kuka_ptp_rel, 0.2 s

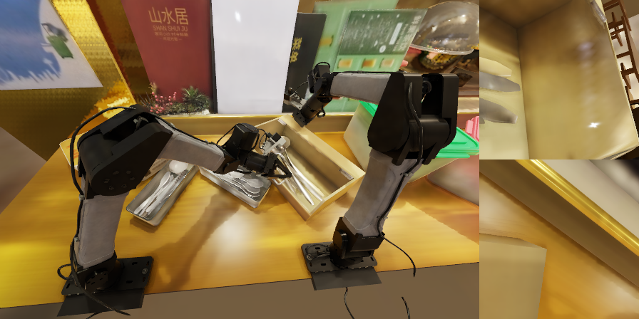R joints -1 111 91 -42 -1 -39, 481 -310 122, 46 2 -89, 55 -79 27, 0. L joints -53 124 74 26 52 -44, 216 -192 118, -30 -92 -26, -50 -8 86, 0. Camera -76 -3 543, 65 -7 -76, -8 -100 3

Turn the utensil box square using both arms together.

R: PTP_REL {A1 2.29, A2 2.57, A3 3.31, A4 -3.24, A5 -3.41, A6 -6.61}
L: PTP_REL {A1 -4.70, A2 0.23, A3 -1.02, A4 4.38, A5 -14.55, A6 -6.11}
